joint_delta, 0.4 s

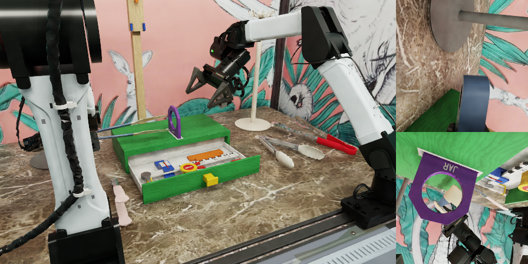R joints 16 130 121 -70 -52 87, 422 -44 181, -11 79 -60, -93 -29 -22, 93. L joints -3 86 35 21 -3 -96, 414 290 114, 86 1 -51, 51 10 86, 19. Camera -320 291 410, 84 -37 -38, -40 -91 0

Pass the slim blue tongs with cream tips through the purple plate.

R500500500500500500501 L478519517504461483481
